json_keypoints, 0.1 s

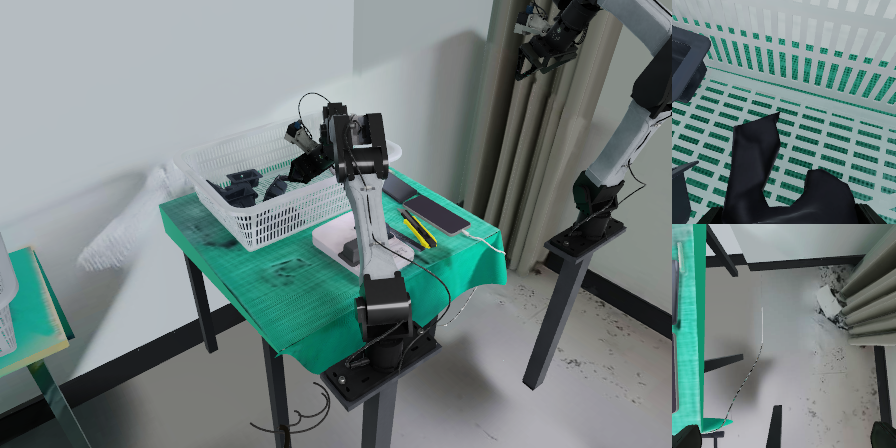R 267 -357 312, 47 -1 -88, -3 -100 0, 92. L 592 107 40, 68 26 -68, 35 -94 -1, 68. Camera -399 695 692, 66 -47 -58, -58 -81 0
{"right": {"points": [210.8, -355.9, 417.5, 268.9, -301.1, 311.8, 265.4, -413.2, 311.4]}, "left": {"points": [510.4, 75.1, 121.6, 607.6, 65.5, 39.3, 577.0, 147.6, 40.2]}}

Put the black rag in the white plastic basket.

{"right": {"points": [210.6, -355.9, 417.5, 268.9, -301.0, 311.9, 265.4, -413.1, 311.3]}, "left": {"points": [506.5, 76.1, 137.0, 606.7, 58.8, 55.0, 570.7, 155.7, 55.8]}}
